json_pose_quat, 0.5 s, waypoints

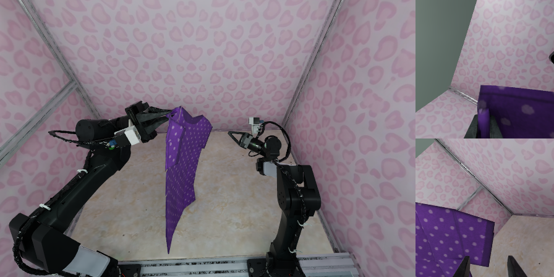R 472 -179 269, 46 86 19, 66 -20 -72, 38. L 283 31 544, -9 -94 32, -36 -27 -89, 11. Camera -67 -64 832, 67 -1 -74, -3 -100 -2
{"right": {"position": [0.472, -0.179, 0.269], "rotation": [0.629, -0.631, -0.079, -0.447], "gripper": 0.038}, "left": {"position": [0.283, 0.031, 0.544], "rotation": [0.175, 0.072, -0.577, 0.794], "gripper": 0.011}}

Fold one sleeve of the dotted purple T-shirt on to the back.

{"right": {"position": [0.471, -0.148, 0.264], "rotation": [0.587, -0.601, 0.072, -0.537], "gripper": 0.037}, "left": {"rotation": [0.177, 0.069, -0.577, 0.794], "gripper": 0.000}}
